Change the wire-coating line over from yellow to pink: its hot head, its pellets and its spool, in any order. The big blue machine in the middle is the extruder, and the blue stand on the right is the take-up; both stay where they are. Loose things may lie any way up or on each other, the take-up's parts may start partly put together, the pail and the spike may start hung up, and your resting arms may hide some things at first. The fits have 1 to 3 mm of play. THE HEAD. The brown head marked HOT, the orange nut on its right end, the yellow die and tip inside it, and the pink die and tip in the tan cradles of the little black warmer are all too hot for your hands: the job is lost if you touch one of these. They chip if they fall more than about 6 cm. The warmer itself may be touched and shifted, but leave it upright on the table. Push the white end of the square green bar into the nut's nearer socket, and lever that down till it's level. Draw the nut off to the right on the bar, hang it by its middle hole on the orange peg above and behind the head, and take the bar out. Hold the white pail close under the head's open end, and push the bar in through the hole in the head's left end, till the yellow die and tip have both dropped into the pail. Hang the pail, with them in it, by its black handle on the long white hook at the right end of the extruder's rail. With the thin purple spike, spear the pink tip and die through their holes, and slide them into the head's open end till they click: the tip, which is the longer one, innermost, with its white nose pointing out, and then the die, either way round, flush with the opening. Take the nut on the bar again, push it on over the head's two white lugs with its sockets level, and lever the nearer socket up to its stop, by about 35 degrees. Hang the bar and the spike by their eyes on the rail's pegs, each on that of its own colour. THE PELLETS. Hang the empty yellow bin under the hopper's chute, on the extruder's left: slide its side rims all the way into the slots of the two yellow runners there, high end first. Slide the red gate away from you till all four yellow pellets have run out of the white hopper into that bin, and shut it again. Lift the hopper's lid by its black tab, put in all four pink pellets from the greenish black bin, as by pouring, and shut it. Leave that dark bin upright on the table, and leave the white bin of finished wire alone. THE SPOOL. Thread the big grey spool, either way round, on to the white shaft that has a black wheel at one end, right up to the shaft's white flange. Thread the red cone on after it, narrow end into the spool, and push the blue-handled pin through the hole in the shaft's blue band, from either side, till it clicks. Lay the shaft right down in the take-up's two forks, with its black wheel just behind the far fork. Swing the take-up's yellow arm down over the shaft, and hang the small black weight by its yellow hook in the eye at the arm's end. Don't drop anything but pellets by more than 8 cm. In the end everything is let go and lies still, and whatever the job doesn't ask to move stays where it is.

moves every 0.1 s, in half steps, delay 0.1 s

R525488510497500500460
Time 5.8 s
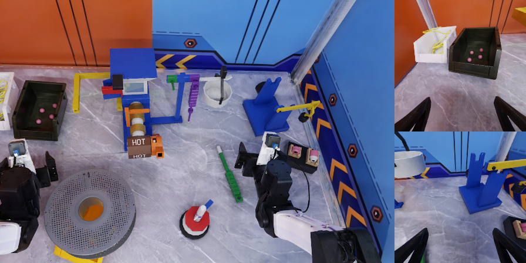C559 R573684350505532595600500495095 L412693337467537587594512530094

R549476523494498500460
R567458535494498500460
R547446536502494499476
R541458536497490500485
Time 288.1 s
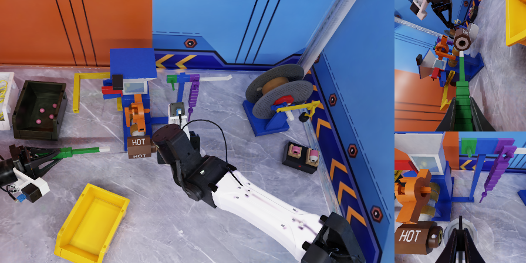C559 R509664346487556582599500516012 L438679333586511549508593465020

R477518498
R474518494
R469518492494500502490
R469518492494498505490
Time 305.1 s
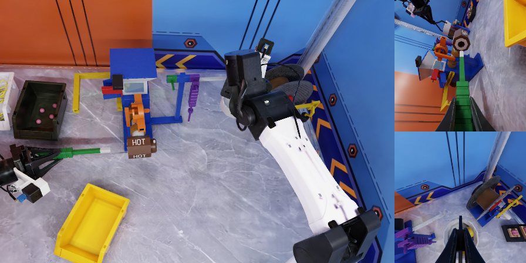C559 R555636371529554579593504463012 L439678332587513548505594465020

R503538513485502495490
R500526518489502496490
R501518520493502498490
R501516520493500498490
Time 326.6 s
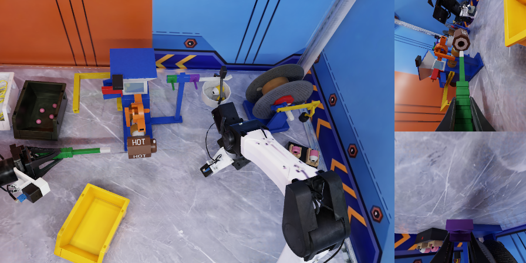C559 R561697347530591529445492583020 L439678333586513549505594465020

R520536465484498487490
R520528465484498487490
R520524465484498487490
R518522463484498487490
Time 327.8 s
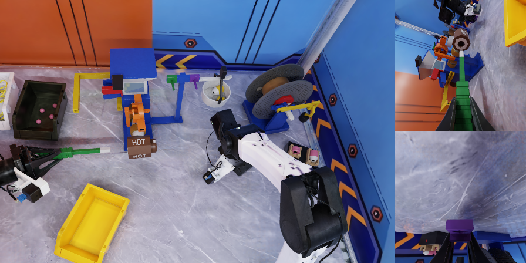C559 R564702343536591523444501583020 L439678333586513549505594465020

R496498501
R497498503
R497498503
R498498504
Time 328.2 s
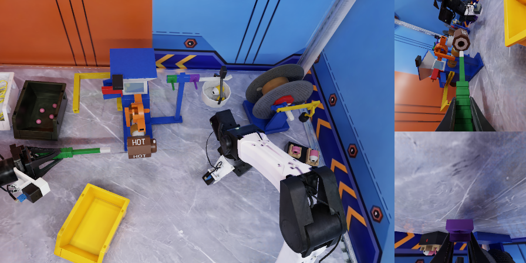C559 R564702343536591523444501583020 L439678333586513549505594465020

R498498504
R498498504
R498498504
R498498504
R498498504
R498498504
R498496504
R498496504
R498496504
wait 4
R502506499
R502512499
R502516499
R502522499
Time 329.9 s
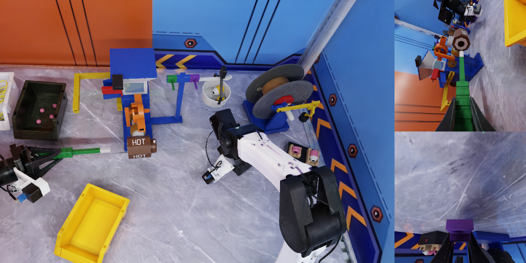C559 R564702344535590524444500583020 L439678333586513549505594465020

R502526496
R505526493
R505528490
R506530489
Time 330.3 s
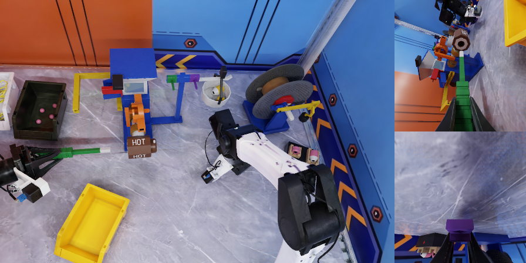C559 R564704344535590525444499583020 L439678333586513549505594465020

R505530490
R505532490
R504532489
R505530488
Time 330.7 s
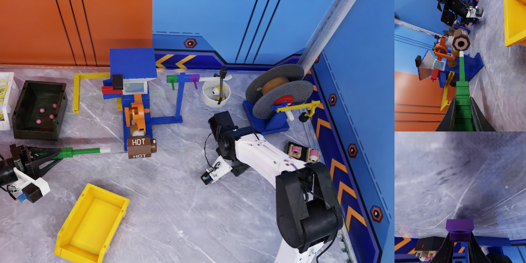C559 R564706345535590524444499583020 L439678333586513549505594465020

R505524488
R505522488
R504522486
R504522483
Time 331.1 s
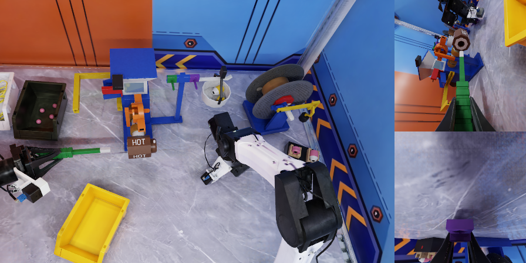C559 R564706345536590526444499583020 L439678333586513549505594465020

R500500500500500500490
R500500500
hold
hold
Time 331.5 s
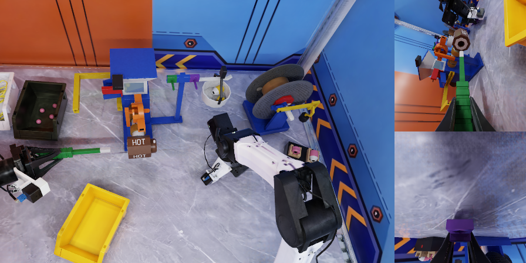C559 R564707345537589527444499583020 L439678333586513549505594465020

R499500498498500501524
R499500498498500501524
R500500500498500501518
hold
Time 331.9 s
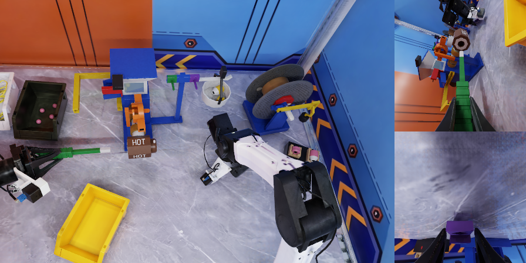C559 R564707345536590526443499582042 L439678333586513549505594465020

R501496502
R501496502
R501496502
R501496502
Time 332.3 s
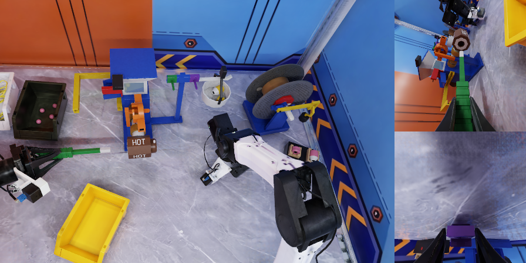C559 R564707345536590525443499582043 L439678333586513549505594465020

R501494504
R501494504
R501494504
R501496504
R500496506
R500494506
R500496506
R500496503
hold
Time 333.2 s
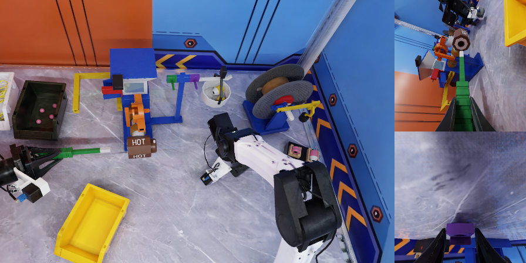C559 R564707345536590526443499582043 L439678333586513549505594465020

hold
R490452498506502500500
R478406496510502502500
R475388493512508505500
R474386488515512508500
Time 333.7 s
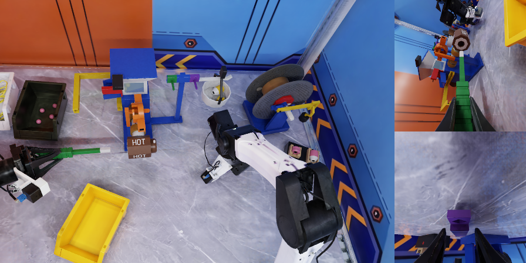C559 R561696346535589529444495583043 L439678333586513549505594465020

R488428484516524510500
R501468480516534513500
R504490483519540516500
R504494489523544517500
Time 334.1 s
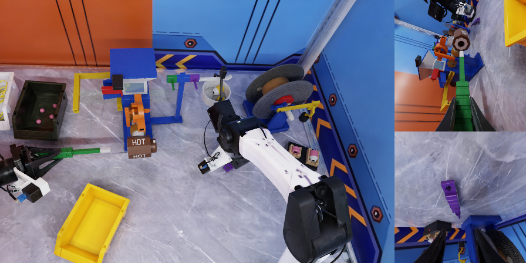C559 R561690345534589530455487588043 L439678333586513549505594465020

R504494489524546519500
R503492492527546519500
R500490494528546520500
R499488496530546519500
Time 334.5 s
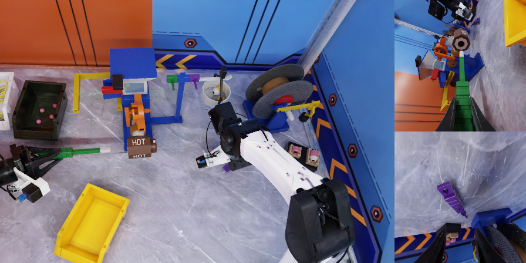C559 R561691344535589531475477594043 L439678333586513549505594465020

R496486498531544521500
R494488500531544521500
R494488500531544521500
R494488502532544522500
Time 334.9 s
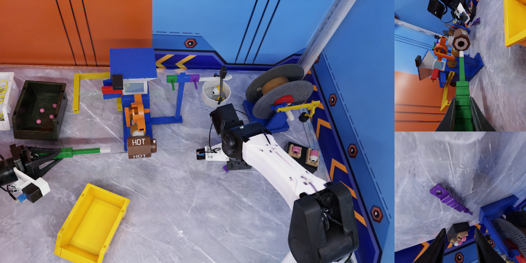C559 R562690344535588534497465594043 L439678333586513549505594465020

R493488504532544522500
R491488502532546522500
R490488504534546524500
R491490502534546524500
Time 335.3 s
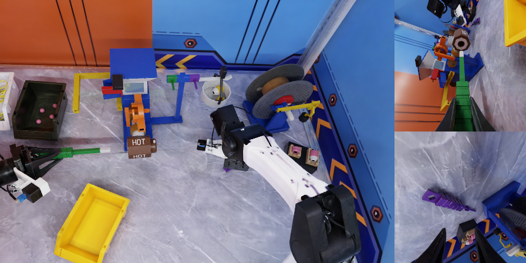C559 R562689344535586536519455587043 L439678333586513549505594465020

R494490502534544524500
R494490505532544522500
R492492507532544522500
R492496507532544522500
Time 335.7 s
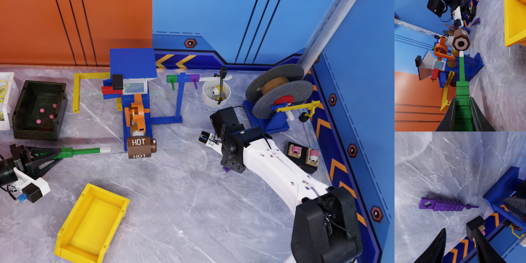C559 R562689345536585539540448576043 L439678333586513549505594465020

R493500504531544521500
R493502504530544522500
R493498504524532516500
R493498504518522511500
